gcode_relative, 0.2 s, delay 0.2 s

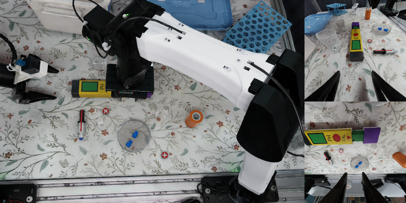R 222 -14 114, -13 2 -99, -4 -100 -1, 33. L 286 186 43, 1 -86 -50, -100 2 -7, 70. Camera -1 3 694, 34 -12 -93, -4 -99 11

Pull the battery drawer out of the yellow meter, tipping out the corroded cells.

T1 G91 G1 X0.0 Y0.0 Z0.0 A0.0 B0.0 C0.0 S34.2
T2 G91 G1 X0.2 Y-5.8 Z-2.6 A0.0 B0.0 C0.0 S70.2
